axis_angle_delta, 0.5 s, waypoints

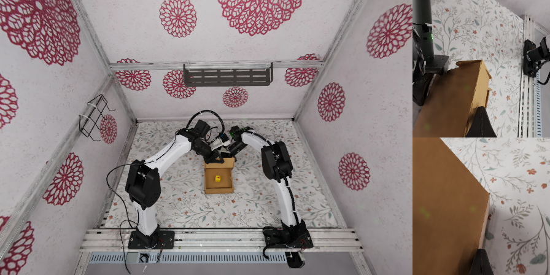R 374 -18 54, -30 71 -64, 95 23 -20, 0. L 297 -18 189, -14 -73 -67, -89 -20 41, 0. Camera -126 41 891, 63 1 -78, -1 -100 -2

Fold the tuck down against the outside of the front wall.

right position: 0.7 0.5 -0.7; rotation: 0.69 -0.70 0.17 2.2
left position: -1.8 0.3 -1.8; rotation: 0.13 0.99 -0.01 12.7
